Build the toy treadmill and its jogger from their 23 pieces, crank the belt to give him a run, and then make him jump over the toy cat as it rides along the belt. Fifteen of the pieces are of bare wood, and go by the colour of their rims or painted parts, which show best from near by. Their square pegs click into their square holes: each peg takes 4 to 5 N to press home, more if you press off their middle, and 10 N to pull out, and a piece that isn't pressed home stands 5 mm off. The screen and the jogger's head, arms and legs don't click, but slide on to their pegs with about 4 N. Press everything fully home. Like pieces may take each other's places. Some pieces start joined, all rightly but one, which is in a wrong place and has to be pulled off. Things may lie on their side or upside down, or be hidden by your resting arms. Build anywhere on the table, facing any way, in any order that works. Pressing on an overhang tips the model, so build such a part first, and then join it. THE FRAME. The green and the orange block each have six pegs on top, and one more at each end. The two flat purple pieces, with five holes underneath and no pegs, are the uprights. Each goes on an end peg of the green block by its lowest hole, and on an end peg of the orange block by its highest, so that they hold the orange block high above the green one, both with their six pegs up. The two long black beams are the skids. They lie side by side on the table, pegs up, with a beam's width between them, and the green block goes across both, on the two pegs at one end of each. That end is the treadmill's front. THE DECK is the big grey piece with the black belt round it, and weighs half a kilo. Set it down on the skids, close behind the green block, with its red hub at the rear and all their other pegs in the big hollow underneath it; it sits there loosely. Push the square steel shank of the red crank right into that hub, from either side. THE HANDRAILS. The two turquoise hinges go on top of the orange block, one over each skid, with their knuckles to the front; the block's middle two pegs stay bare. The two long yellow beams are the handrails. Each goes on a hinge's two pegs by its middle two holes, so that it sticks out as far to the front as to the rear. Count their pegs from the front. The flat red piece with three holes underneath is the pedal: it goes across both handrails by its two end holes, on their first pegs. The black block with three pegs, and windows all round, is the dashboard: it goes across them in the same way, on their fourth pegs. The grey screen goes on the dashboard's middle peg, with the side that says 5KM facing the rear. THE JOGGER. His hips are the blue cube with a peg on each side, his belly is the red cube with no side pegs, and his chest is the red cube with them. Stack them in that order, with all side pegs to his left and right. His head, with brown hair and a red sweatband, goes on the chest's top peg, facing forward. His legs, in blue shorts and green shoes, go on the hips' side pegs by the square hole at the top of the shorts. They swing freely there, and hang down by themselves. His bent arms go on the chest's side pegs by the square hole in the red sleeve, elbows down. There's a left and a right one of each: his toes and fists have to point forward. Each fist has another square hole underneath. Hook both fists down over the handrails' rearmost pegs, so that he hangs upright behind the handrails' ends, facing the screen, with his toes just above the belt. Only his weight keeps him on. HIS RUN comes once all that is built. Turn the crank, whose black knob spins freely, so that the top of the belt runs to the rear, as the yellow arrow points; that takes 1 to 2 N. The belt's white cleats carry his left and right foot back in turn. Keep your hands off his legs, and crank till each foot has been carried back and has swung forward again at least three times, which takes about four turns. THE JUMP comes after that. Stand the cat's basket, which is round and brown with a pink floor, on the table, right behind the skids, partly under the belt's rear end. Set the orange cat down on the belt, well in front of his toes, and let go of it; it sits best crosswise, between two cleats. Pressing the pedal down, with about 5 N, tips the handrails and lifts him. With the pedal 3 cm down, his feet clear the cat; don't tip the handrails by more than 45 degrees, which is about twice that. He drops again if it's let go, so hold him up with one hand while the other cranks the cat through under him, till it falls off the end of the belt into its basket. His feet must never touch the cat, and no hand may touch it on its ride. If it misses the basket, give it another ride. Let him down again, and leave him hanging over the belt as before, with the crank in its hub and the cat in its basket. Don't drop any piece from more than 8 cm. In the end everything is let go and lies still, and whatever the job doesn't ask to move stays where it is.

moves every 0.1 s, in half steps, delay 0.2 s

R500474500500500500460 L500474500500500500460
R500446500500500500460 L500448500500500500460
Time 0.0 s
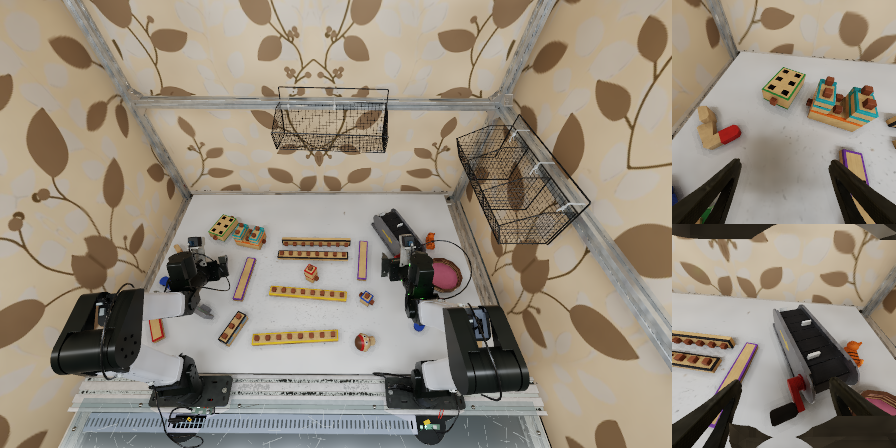C551 R546691369490539591599498511094 L392699370493551586599497510095

R502426504496502499460 L505426503498500499460
R506416509490502500475 L507414510498502499475
R511446498471504499485 L523434502481504496486
R517480483454506499500 L539458491465506494500
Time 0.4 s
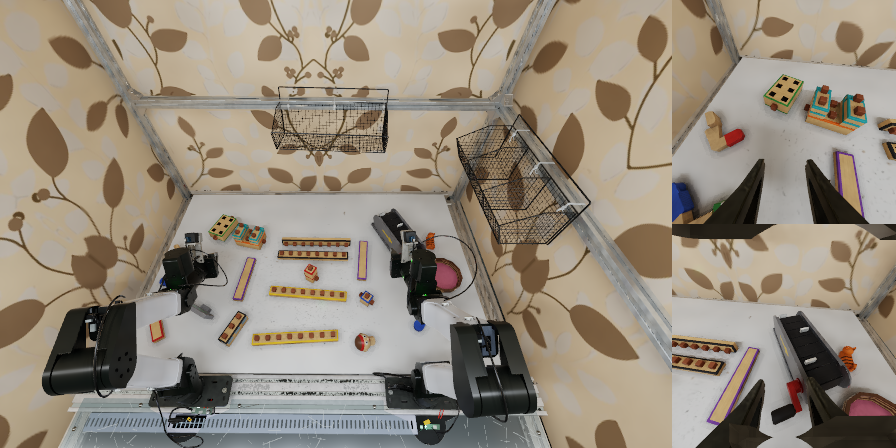C551 R546682370490539592599498511039 L392691370493550586599497510039

R521498461442508498500 L550466472455508495500
R524502446440510499500 L550468454449506496500
R526494425438512498500 L544464431448504497500
R527486411438512498500 L540460416447504499500
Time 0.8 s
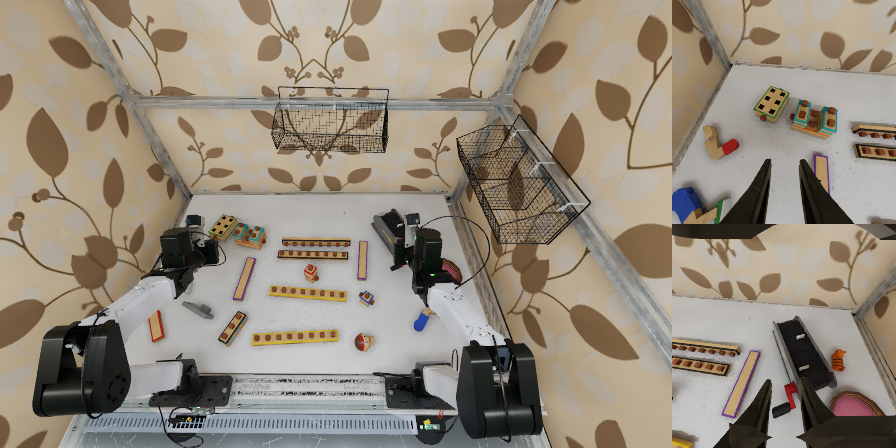C551 R548673369492555583599499510030 L400678372500561579600496503031

R529480390438514498500 L535456395446504501500
R529474376437514499500 L530452382444504502500
R527470355435514498500 L524448363445504505500
R525466344435514498500 L517444348445504508500
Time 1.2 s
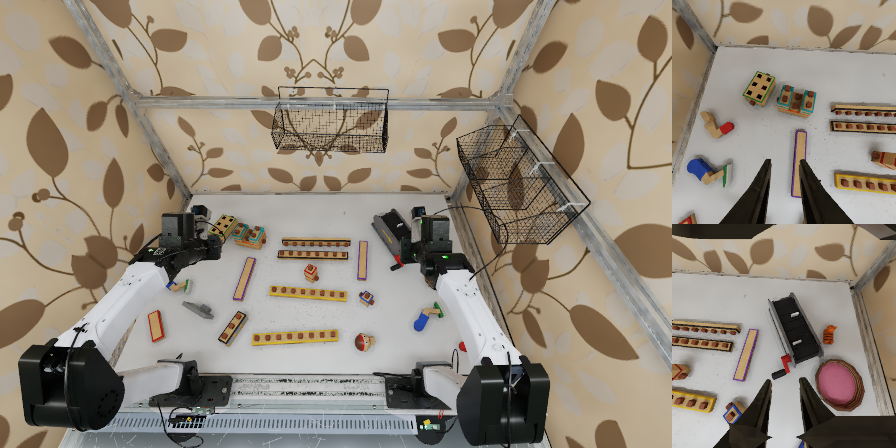C551 R551668361496572569600500506030 L407669364503574567600496499031

R518482375450510498500 L505468379458500507500
R512500410464508499500 L494490415469496505500
R508514444477506498500 L488512447478494504500
R506508467487504498500 L490510469485496504500
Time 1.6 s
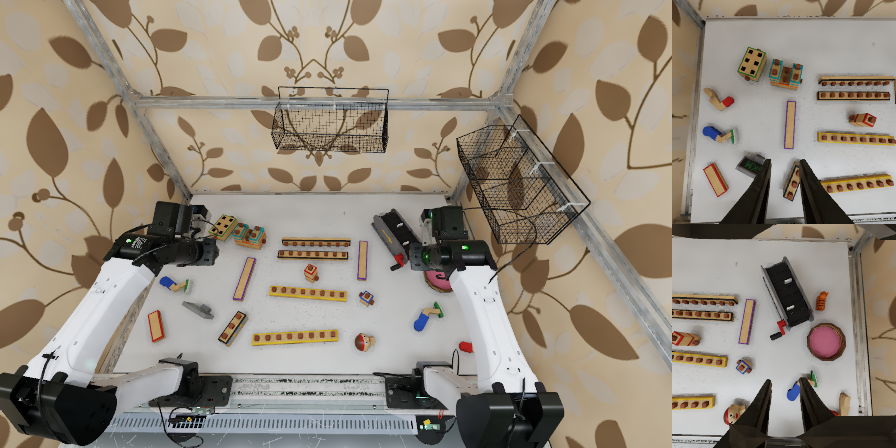C551 R554661343499587549600500502030 L411659348504586551600497496031

R506500482494504498500 L493502483493496503500
R505498489 L493498490
R504496491 L494496491
R506496492 L495496494
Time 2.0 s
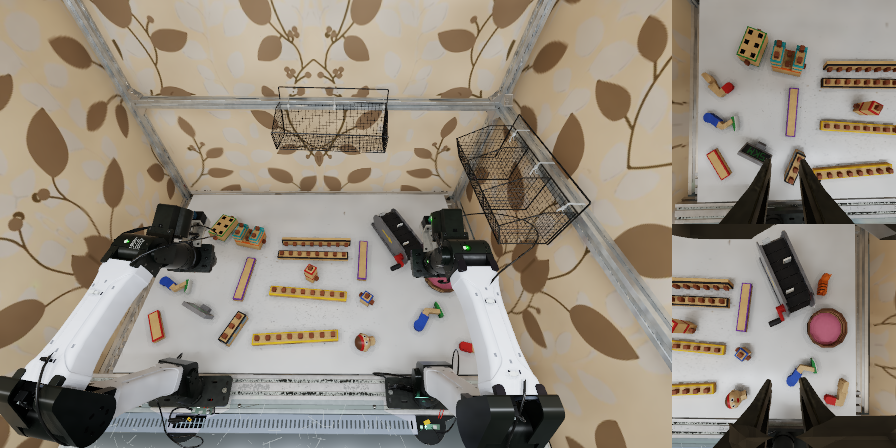C551 R554662340499590544600500501030 L411661345503589546600498497031

R506496492 L495496494
R504496491 L495496494
R504496491 L495496494
R504496491 L495496494
R506496492 L495496494
R506496492 L495496494
R505494493 L496496495
R505494493 L498494496
R503494495 L498494499
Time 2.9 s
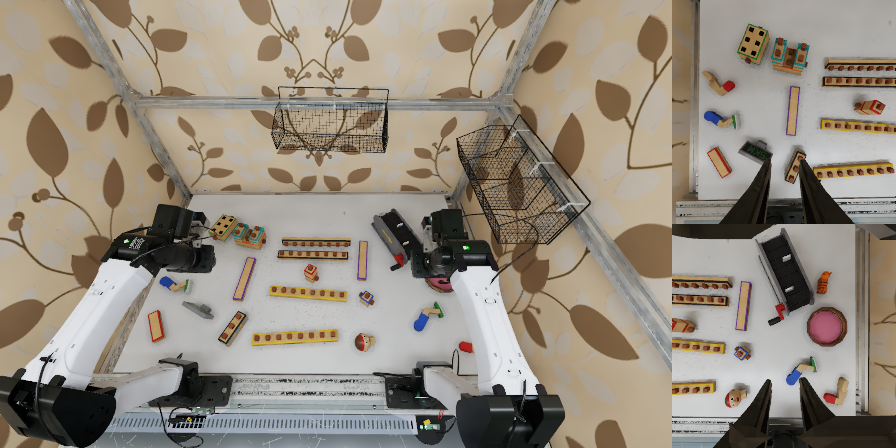C551 R554662340500590544600500501030 L410661344502589545600499498031

R503494495 L500494500
R503494495 L500494500
R503494495 L500494500
R503494495 L500494500
R503494495 L500494500
R502494497 L500494500
R501494498 L500494500
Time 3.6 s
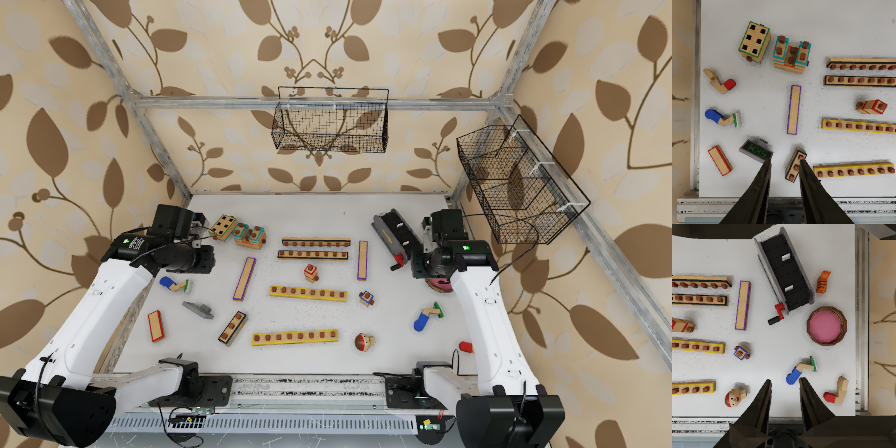C551 R554662339500590544600500500030 L410661344502589545600499498031

R502496501 L500494500
R502496501
R502496501
R500494503
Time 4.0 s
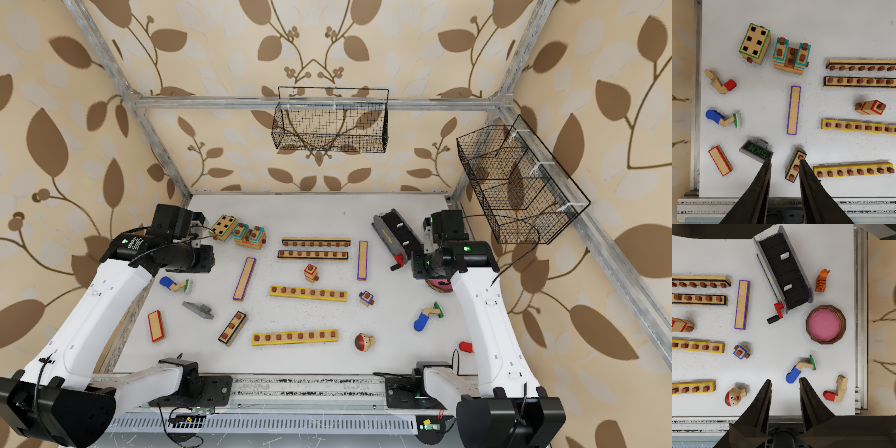C551 R554662339500590543600500500030 L410661344502589545600499498031

R500494503
R482490522497506505527
R464486541493510510527
R422488572484518516514
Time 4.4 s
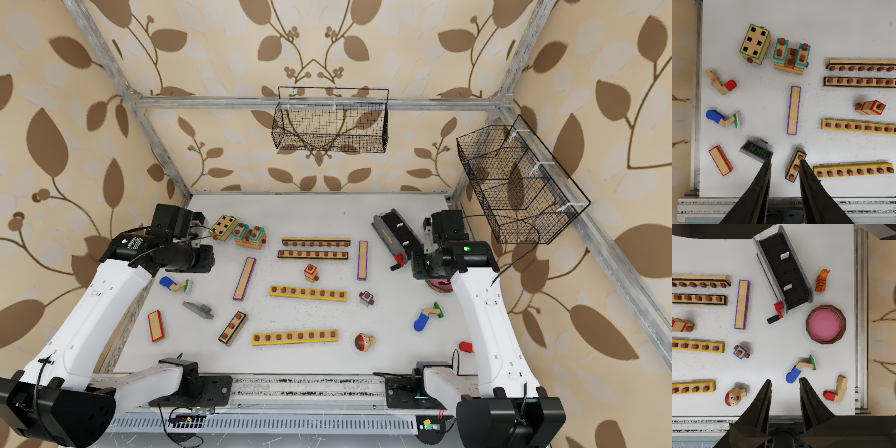C551 R554662339501590543600500499043 L410661344502589545600499498031

R389500590477526518500
R363516589473532517500
R359528577472540512500
R356542554474542509500
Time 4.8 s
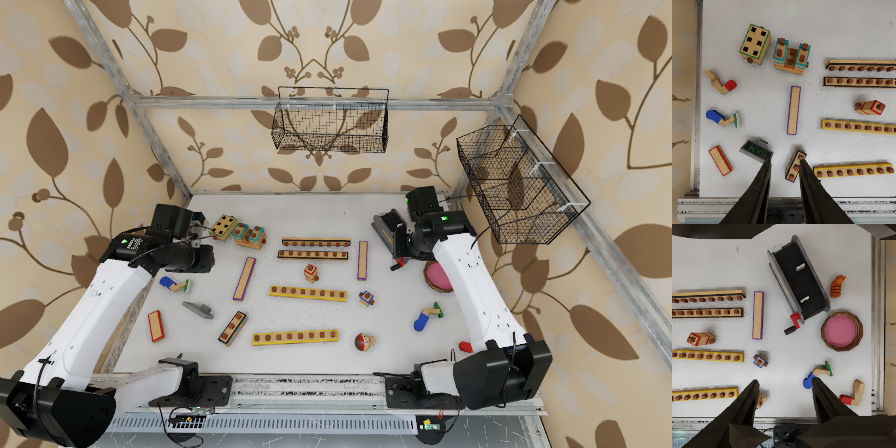C551 R538660354496593535599507493057 L410660344502589545600499498031

R355548542475544504500
R356562523478542499500
R359570512479542495500
R360582493481540492500
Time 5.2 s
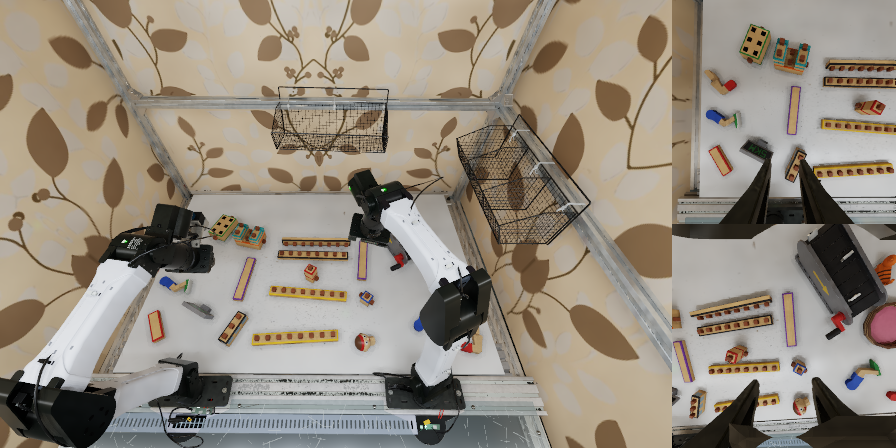C551 R515665363496596526597510479057 L410660344502589545600499498031

R362588483484538491500
R370596469486536488500
R375602458490536486500
R417608468493530485500
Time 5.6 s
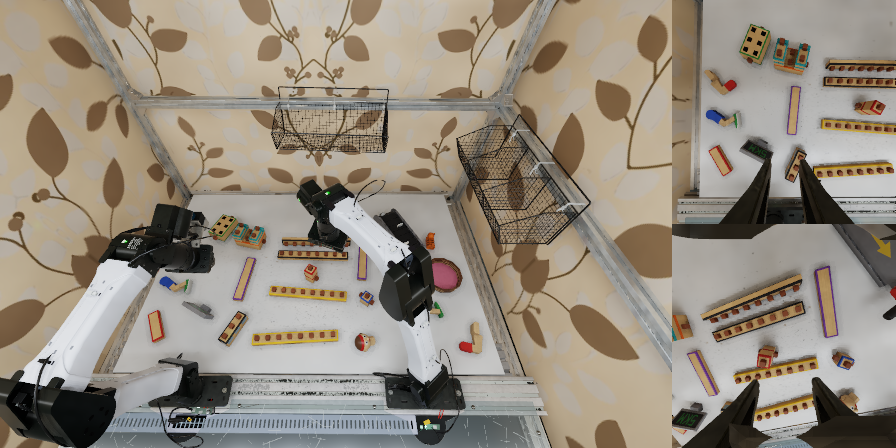C551 R485678363501598519592506462057 L410660344502589545600499498031

R457610477495524487500
R495578494498516489500
R508550506499512492500
R507532507500506493500
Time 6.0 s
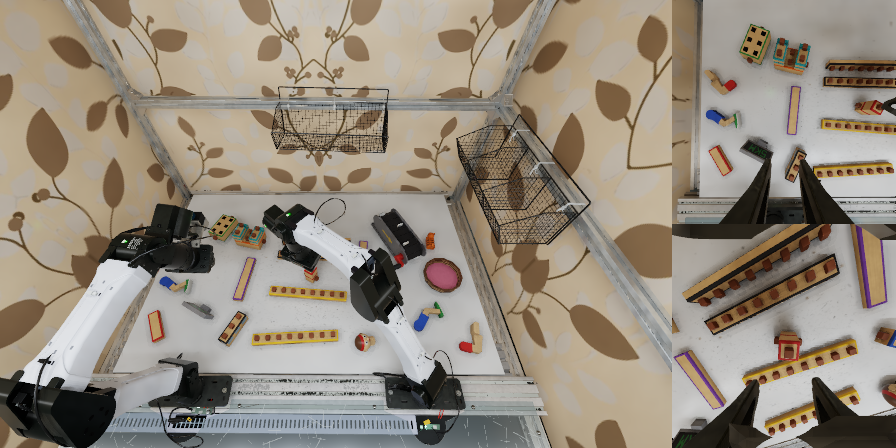C551 R473691357506599515588502453057 L410660344502589545600499498031

R508528503499502492500
R510528503497502490500
R512528501497502490500
R512528501497500490500
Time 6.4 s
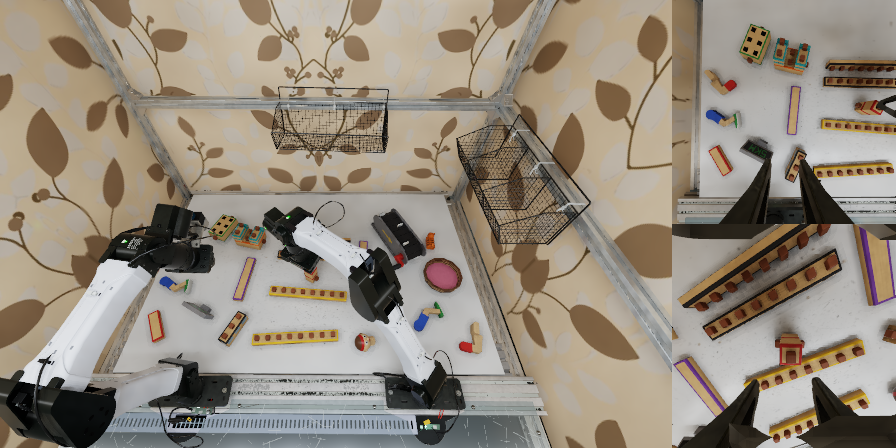C551 R472692358505598516587504451057 L410660344502589545600499498031

R512528501497500490500
R513528499497500490500
R513530499495500489500
R514530498495500489500
R514528498495500489500
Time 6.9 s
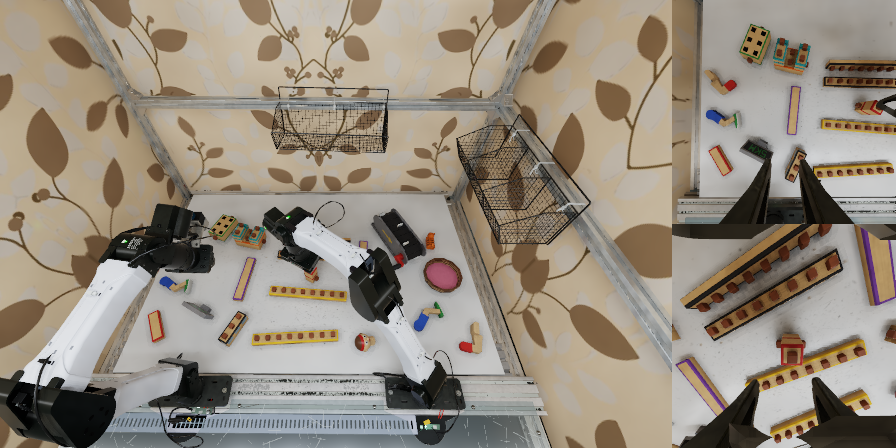C551 R472692358505598517587504451057 L410660344502589545600499498031

R514528498495500489500
R514528498495500489500
R514528498495500489500
R514528498495500489500
R514526498495500489500
R512522496497500490500
R510512497497500493500
R507504497
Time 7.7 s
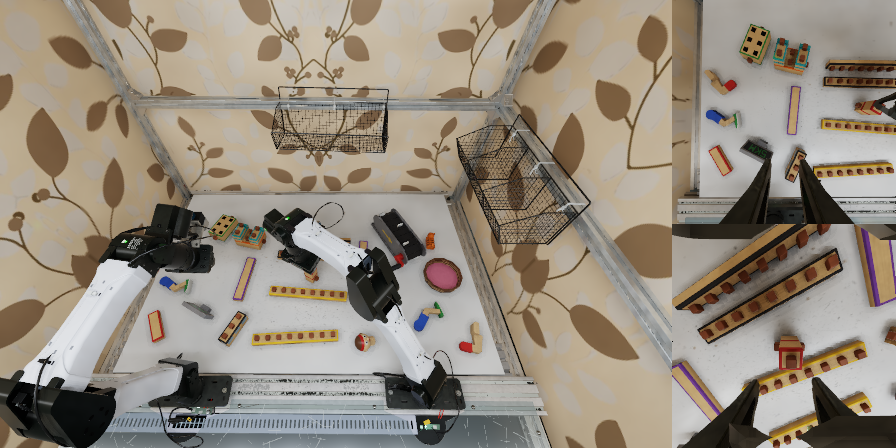C551 R473695358508598516587501451057 L410660344502589545600499498031

R505504496
R505504496
R504504498
R504504498
R504502498
R509522501
R511538505
R511548508
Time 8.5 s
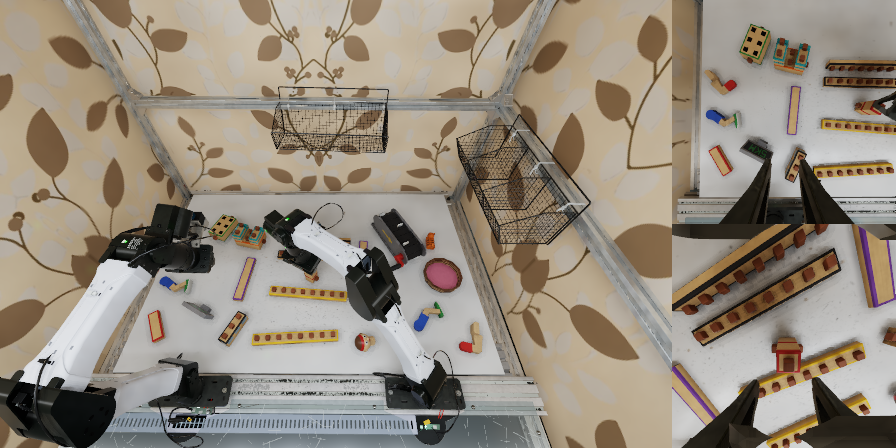C551 R473695358509598516587500451057 L410660344502589545600499498031

R505534511
R496526512504498505500
R495522511504496505500
R496520509502496504500
